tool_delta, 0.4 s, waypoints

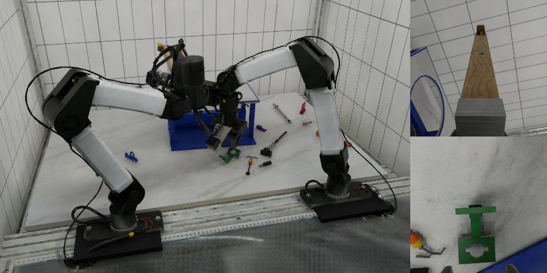R 78 615 1052, 5 98 17, -84 -5 54, 38. L -63 366 1031, -22 -1 98, 23 -97 4, 24. Camera 685, 0 49 87, 100 0 0

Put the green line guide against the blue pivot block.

R504500507506498498501 L498495501502501503476
